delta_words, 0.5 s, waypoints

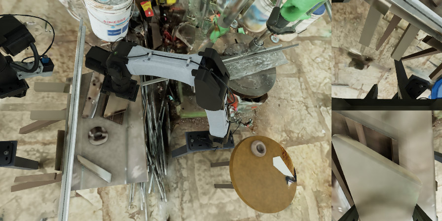R 6 704 299, 3 100 -1, 98 -3 -20, 76. L -282 612 246, -1 100 0, 55 0 -84, 32. Camera 747, 24 91 33, 97 -25 0

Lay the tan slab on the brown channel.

R right 7 down 3 near 1 tipaway 0 open 16 L right 0
